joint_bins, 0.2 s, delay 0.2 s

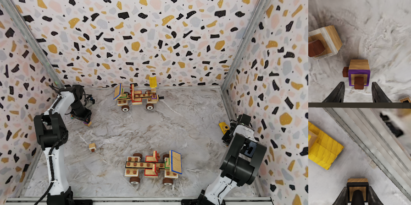R joints -32 102 61 -34 3 10, 300 -504 21, 19 -18 -97, -67 -74 0, 30. L joints 4 137 121 -75 0 28, 456 338 48, -3 0 -100, -41 -91 1, 41. Camera -118 -107 907, 63 2 -77, 0 -100 -3

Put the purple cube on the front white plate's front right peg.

128 128 128 128 128 128 0 128 126 125 130 128 128 80
